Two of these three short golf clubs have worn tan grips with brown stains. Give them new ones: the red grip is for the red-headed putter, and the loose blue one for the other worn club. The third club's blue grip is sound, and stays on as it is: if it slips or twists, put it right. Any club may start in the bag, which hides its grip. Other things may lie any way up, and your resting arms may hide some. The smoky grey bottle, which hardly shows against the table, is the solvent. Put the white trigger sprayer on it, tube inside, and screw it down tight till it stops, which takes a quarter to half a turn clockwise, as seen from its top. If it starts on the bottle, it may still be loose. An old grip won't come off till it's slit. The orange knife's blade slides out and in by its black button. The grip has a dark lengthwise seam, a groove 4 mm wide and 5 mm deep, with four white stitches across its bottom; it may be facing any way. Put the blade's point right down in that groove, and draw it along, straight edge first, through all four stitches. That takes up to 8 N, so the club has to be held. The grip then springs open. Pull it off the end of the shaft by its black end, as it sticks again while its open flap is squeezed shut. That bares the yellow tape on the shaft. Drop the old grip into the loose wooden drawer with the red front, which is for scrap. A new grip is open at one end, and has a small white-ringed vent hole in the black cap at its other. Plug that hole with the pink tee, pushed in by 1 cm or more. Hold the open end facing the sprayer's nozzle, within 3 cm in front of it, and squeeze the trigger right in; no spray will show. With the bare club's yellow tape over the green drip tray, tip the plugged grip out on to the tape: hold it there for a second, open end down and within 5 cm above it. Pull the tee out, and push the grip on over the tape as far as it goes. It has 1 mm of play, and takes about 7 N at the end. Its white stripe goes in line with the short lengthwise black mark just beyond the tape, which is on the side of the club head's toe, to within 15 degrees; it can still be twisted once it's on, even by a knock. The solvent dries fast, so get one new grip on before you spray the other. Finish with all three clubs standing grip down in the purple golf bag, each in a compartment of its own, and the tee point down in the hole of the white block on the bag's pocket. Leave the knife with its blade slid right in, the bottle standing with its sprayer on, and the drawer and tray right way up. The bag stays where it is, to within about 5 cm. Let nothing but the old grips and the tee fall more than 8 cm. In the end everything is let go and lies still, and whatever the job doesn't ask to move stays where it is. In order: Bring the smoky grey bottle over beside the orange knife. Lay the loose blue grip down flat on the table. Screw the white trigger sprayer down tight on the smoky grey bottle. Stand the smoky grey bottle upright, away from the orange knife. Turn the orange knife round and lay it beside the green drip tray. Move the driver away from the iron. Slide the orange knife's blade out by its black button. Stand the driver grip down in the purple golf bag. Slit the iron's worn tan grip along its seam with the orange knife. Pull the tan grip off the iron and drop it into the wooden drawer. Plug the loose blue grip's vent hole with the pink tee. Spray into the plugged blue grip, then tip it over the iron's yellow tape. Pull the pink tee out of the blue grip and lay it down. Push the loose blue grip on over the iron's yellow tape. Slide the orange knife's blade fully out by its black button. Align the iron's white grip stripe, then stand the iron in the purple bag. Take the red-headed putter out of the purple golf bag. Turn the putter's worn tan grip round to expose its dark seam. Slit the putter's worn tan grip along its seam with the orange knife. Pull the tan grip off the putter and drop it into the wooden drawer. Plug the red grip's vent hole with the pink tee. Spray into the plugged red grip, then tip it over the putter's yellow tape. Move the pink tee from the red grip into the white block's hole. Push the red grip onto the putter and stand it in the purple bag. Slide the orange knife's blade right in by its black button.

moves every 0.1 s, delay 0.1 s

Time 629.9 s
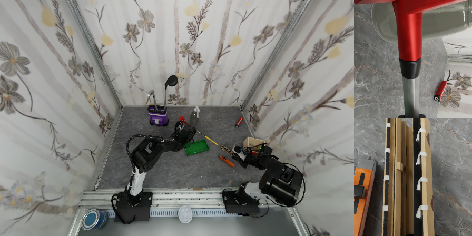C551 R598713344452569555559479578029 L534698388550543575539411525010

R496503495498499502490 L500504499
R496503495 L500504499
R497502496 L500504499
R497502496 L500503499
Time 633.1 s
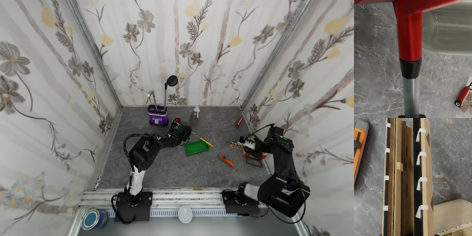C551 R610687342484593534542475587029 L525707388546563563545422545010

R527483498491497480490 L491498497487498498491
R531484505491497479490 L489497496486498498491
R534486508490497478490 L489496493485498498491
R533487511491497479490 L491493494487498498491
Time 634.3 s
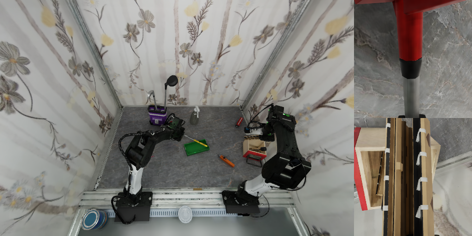C551 R634675356527595516521478595029 L513712383543581539542444571010

R530492509490499479490 L501510498497498499491
R524493505492500483490 L500510498498498499491
R521493503493500483490 L500512499498498499491
R519492503493500484490 L500515499497498499491
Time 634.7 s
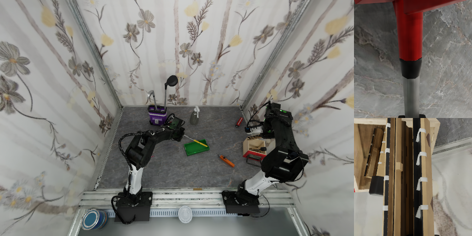C551 R639675359538592509518484597029 L514713383543581540542443571010

R519493504493500485490 L501516499497498499491
R519494505493500485490 L501517499497498500491
R516493502495500487490 L500517498497498500491
R514492501495500488490 L500518498497498500491
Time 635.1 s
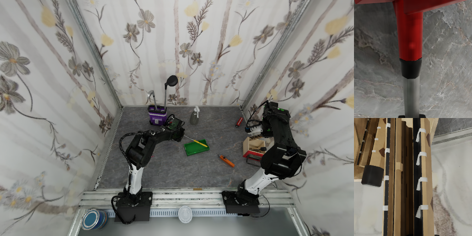C551 R642676361544590504516488598029 L514714384544581540541443571010

R514491502496500488490 L500519498497498500491
R514492503496500488490 L500520499497498500491
R512493502496500489490 L500518498496498500491
R510493501497500490490 L500515498497498500491
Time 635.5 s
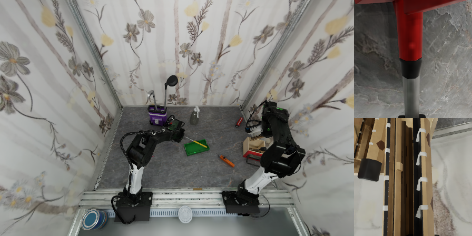C551 R643676361547588502516490598029 L514717383544581540541443571010

R509491501498500491490 L500512498497498500491
R509491501498500491490 L500511498497498500491
R508491501498500492490 L500511498497498500491
R508492501498500492490 L500512498497498500491
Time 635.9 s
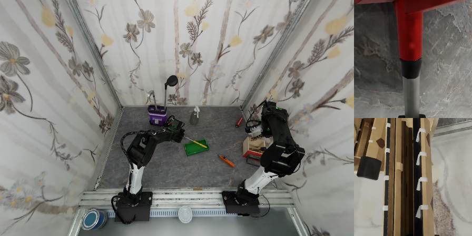C551 R644676361548588501516490598029 L514717384544580540541442571010

R508492500498500492490 L500512498496498500491
R507492500498500492490 L499512498496498500491
R507492500498500492490 L499512497496498500491
R507492500498500492490 L499512497496498500491
R508492500498500492490 L499512497496498500491
R508492499498500492490 L499512497496498500491
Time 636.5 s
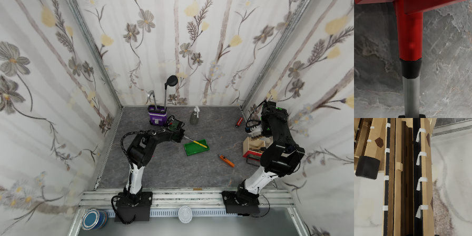C551 R644676361549587501515490598029 L514717384544580540541442570010

R507493499499500493490 L499512497496498500491
R507494499499500494490 L499511498497498501491
R506494500499500494490 L499507498
R506494500499500494490 L500504499
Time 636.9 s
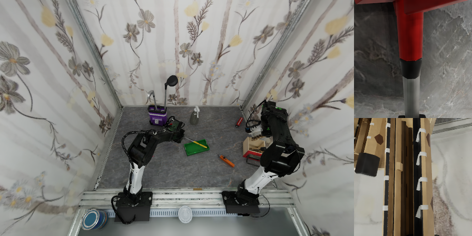C551 R644675361549587501515490598029 L514718383544581539540443572010

R506494500499500494490 L500504498
R506494500499500494490 L500504498
R506494500499500494490 L500504498
R506495500499501495490 L500504498
R505496500500501497490 L500504498
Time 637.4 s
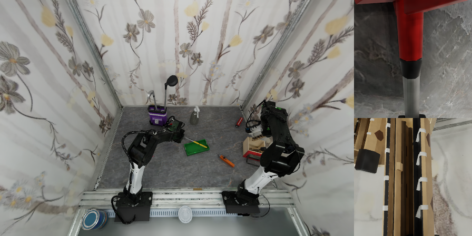C551 R645675361552585500515491599029 L514718384544581539540443572010

R503498501 L500504498
R502499501 L500504498
R502499501 L500504498
R502499501 L499504498
L499504498
L499504498
L499504498
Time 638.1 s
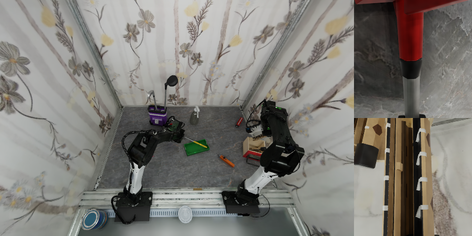C551 R646674361553585500515491598029 L514718384544581540540443572010

L498503498
L498503498
L499503498
L499503497
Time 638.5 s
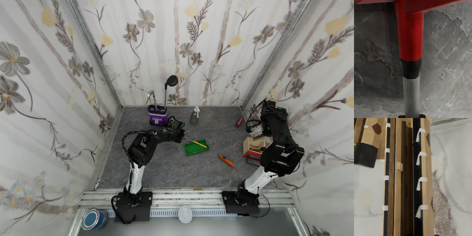C551 R646674361553585500515491598029 L514719384543581540540443572010

L499503497
L499503498
L498503498
L498503498
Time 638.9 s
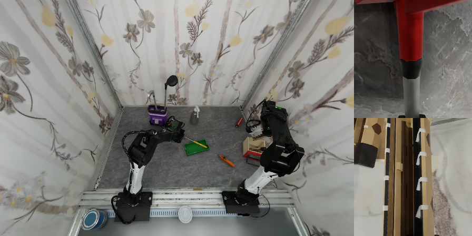C551 R646674361553585500515491598029 L514719384543581540540443572010

L499503498
R500511500 L499503497498500500527
R500521501 L499503497498500500527
R499531500 L499502498498500500520
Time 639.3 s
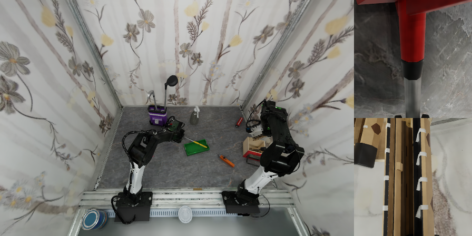C551 R646676362554584500515490598029 L514720383543582539540444573035

R499535500 L500498498
R500533501 L496484495
R500532503 L491471490
R500533503 L489466489
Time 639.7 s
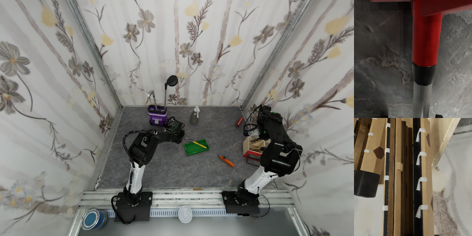C551 R646686361553585499515492599029 L513721382542583537540446574035

R500534503 L489462490
R499525503 L493468496503501499500
R499514503 L495478497503501499500
R499506502501500499520 L496485497
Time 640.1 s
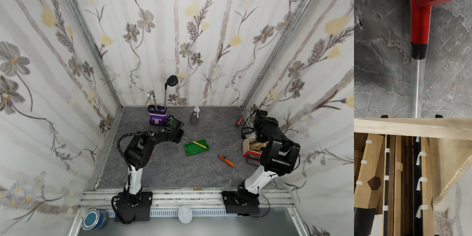C551 R646694362553585499515492599029 L511715380542583537539446575035

R498504500501500500520 L497485498
R497504498500500500518 L498483499503502499500
R497505497 L498482500503502499500
R496505496 L498482500503502499500
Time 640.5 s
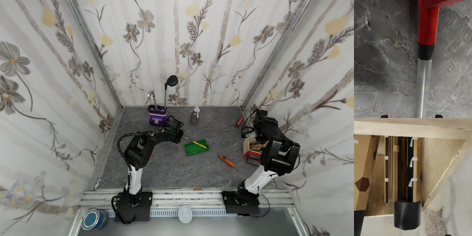C551 R647694363554584501515489598047 L511716380541583537540447575035

R496505495 L498482501504502498500
R492494495 L499481501504502498500
R488484495 L499481502504502498500
R486477495 L499481502504502498500
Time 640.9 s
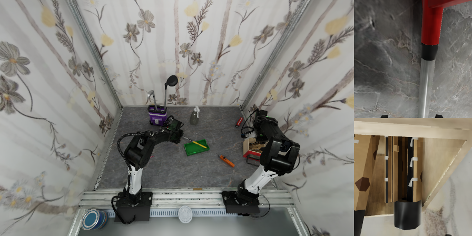C551 R646693363554584501514490598047 L510716379541584536540448575035

R489480495 L499481502504502498500
R490482492 L499481502504502498500
R491482490 L499481502504502498500
R491482492 L499483502504501499500
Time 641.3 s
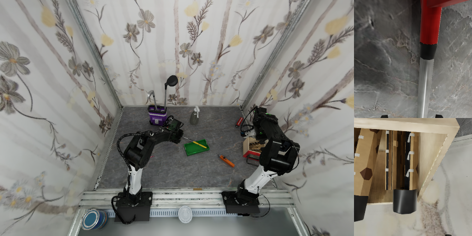C551 R644688364554584500514491599047 L510714380542583537540447575035

R492482493 L498484499503501499500
R491482493 L497489497
R492481493 L496493495
R492482493 L495494495
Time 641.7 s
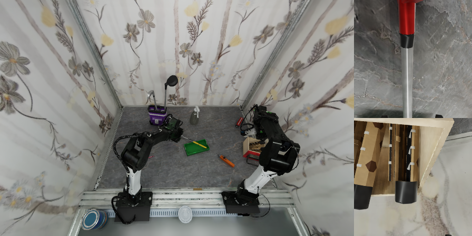C551 R642685364554584500514491599047 L510709380543581539539444573035

R493485492 L496496495
R493486492 L496496496
R494487493 L497498496
R494488494 L497499497
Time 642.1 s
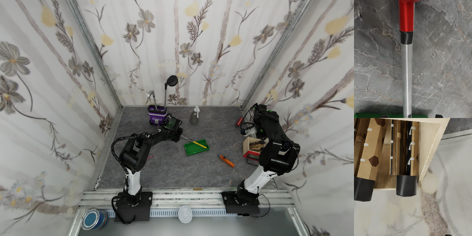C551 R642683364554584499514492599047 L509708379543581539539444573035

R495490494 L498499497
R495491494 L499500498
R496491494 L499500498
R496491494
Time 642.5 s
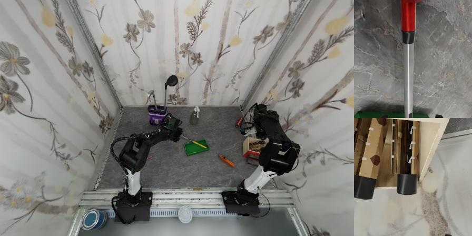C551 R641683363554584499514492599047 L509708379543582539539445573035

R496491494
R496491495
R496491495
R496491495
R496491495
R496491495
R497492495
R498495496
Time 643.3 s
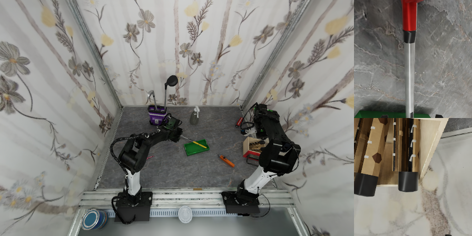C551 R641680363554584500515490598047 L509707379543582539540445573035

R499499498
R499502499
R499502500
R499502500
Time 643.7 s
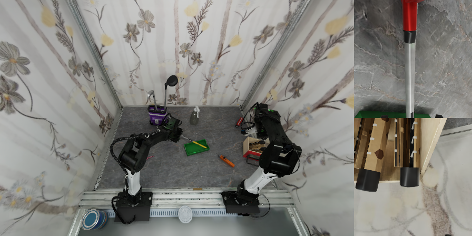C551 R640680362554584500515490598047 L509707379543582539540445573035

R499502500
R499502500
R499502500
R499502500
R500502500
R500502500
R500502500 L486502500502506504500
R500502500 L473503500504513509500
R500502500 L462504499506518512500
R500502500 L459504498506521513500
R500502500 L461505493506524513500
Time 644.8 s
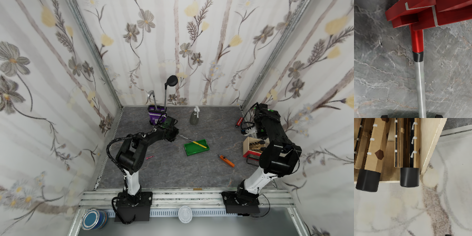C551 R640680362554584500515490598047 L498708379540584537553446566035

R500502500 L463506491506526513500
R498505506505505501505 L464506488506527513500
R497509512510511501505 L464506487506528512500
R495512519515516502500 L465505486506529511500
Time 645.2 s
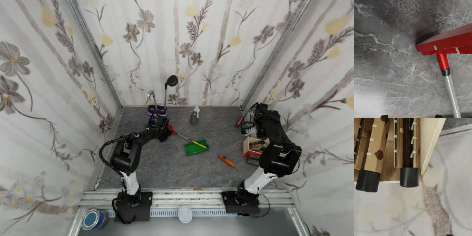C551 R640680363554584501518487597052 L485710377538586533572450549035

R494516523518518503500 L466504485506529511500
R493519524518519504500 L468504483507529510500
R493520525519520504500 L469503481507530509500
R493521524519520505500 L470503480507530508500
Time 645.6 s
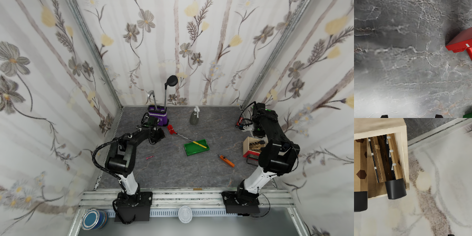C551 R638682368554584506535471589052 L472710373537588529586455526035

R493521524519520505500 L471503481507530507500
R492521524519521506500 L474503479507530506500
R492521525519521506500 L475502478507530505500
R491522525520520507500 L477501476508530504500
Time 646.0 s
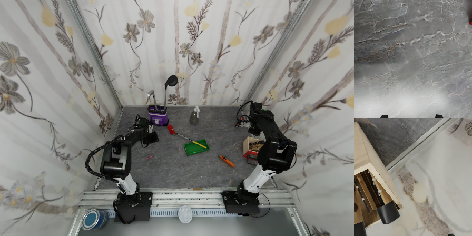C551 R636685374553584511552458575052 L461711367538589525592461501035

R492521525520520507500 L478500476508530503500
R492521525520520507500 L481500475509530503500
R492521525520520508500 L483500475509530502500
R492522525520520508500 L485500474510530501500
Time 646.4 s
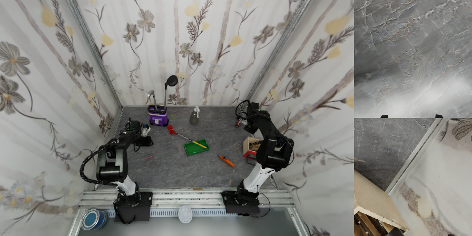C551 R634689380551584517566449555052 L452711361540589523590466474035

R492522525521520508500 L485499474510530500500
R493521525521520508500 L488498473511529500500
R493521526521520509500 L490497473512529499500
R494521526521520509500 L493497473513529498500
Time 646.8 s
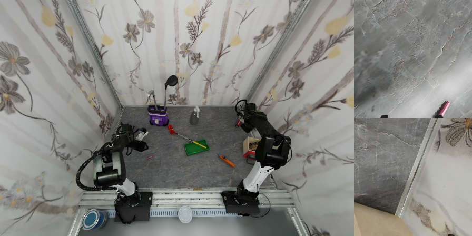C551 R633692386550584523578445531052 L445710354544587523582473449035

R494521526522519509500 L493497474513528498500
R493521525522519509500 L496496474514528498500
R493520525522518510500 L498495474515527497500
R494518527523518510500 L500494475516526497500
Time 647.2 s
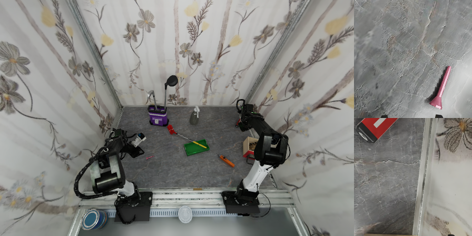C551 R631696391549582529585447506052 L440709347548585524567483428035

R494518526523518510500 L500494475516526496500
R494518526523518511500 L503495480513522496500
R493518526522518511500 L506495484511518496500
R493517526523517512500 L509495488508514496500
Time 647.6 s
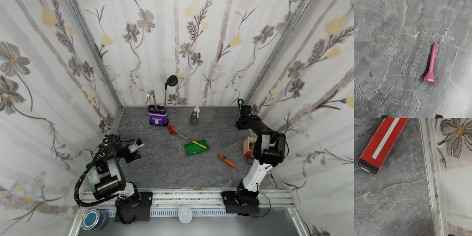C551 R630700396548580536588456482052 L438708342552582526551495414035

R493516525523517512500 L508495489506510495500
R493515523523517513500 L507496492504508495500
R493514524522517513500 L507497492503506494500
R495511519517512510500 L508497494501504494500
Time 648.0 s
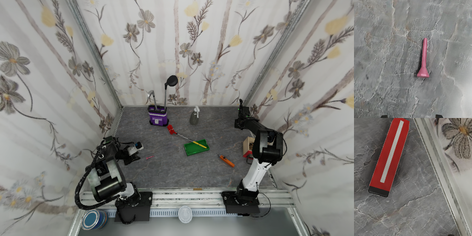C551 R628702401546577543587470460052 L438708340553580527543501410035

R495511518516511509500 L508498494500503494500
R495511516515510509500 L508497495500502494500
R494512516515510509500 L508497495500501494500
R494513516515510509500 L508498495499501494500
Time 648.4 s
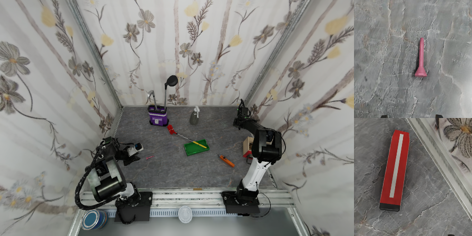C551 R627703404546575548583483448052 L438708339554580527541503409035

R494513515515510509500 L507497496499501494500
R495511513512507508500 L507498496499501494500
R496509512511506506500 L507498496498500494500
R497508512510505505500 L508498497498500494500
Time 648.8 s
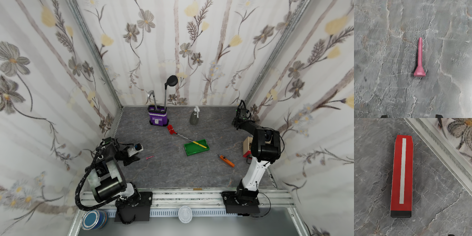C551 R626705406545573552580494440052 L438708339554579527540504408035

R497508510508503504500 L508498497498500494500
R497508508505502503500 L508498497498500494500
R498508507504501502500 L508498497498499494500
R498508506503500501500 L508498497498499494500
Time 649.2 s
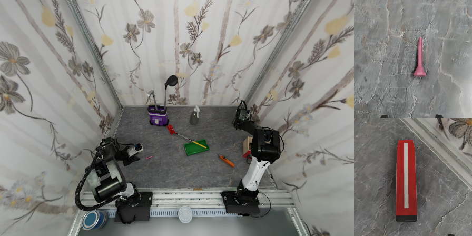C551 R626705407545572553578498437052 L438708339554579527540504408035

R498508506 L508498497498499494500
R498508506 L507498497498499494500
R498509505 L507497497498499494500
R498509505 L506498497498499495500
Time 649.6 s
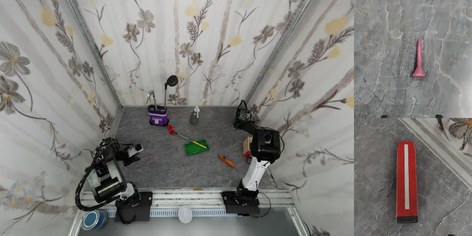C551 R626705407545572554578499437052 L438707339555579527540504408035

R498509505 L506499497498500495500
R498509505 L505499497498500496500
R498509505 L505499497498499496500
R498508504 L505499498498499496500
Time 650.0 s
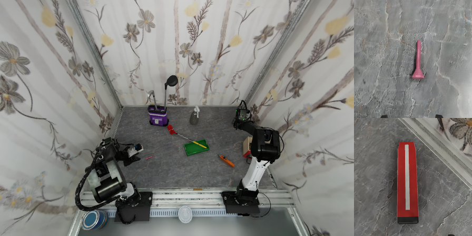C551 R626706407545571554578499437052 L438707339555579527540504408035

R499504504 L505499498498500496500
R499500503 L504499498498500496500
R500498502 L505499498498499496500
R500498501 L505499498498500496500
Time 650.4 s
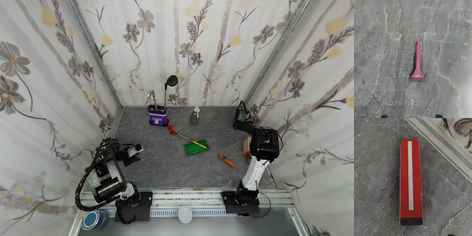C551 R626707408544571555578500437052 L438707339556579527540504408035

L504499498498499496500
L504499498498499496500
L504499498498500496500
R506509509 L513510503498500496500
R511518516 L521520506498500496500
R513520519 L523523508498499496500
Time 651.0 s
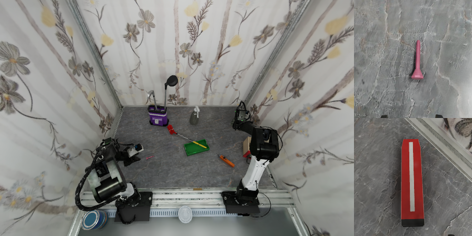C551 R626710410544572555578500438052 L441709338556579526539503408035

R513515520 L521523512499498496500
R516506520503500499500 L515520515500497497500
R517500521504500499500 L514518514500497497500
R515501518504499499500 L513516512500497497500
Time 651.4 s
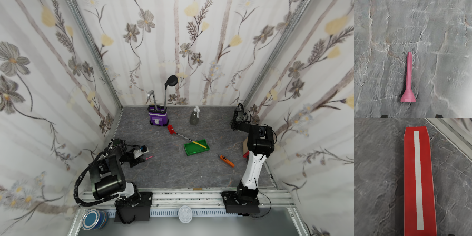C551 R628718414543573554578501437052 L446716340557578525539502408035

R512500513502499498500 L510512510500498497500
R510500511 L509510509499498497500
R510498512 L508509508499498497500
R510498512 L509510506498499497500
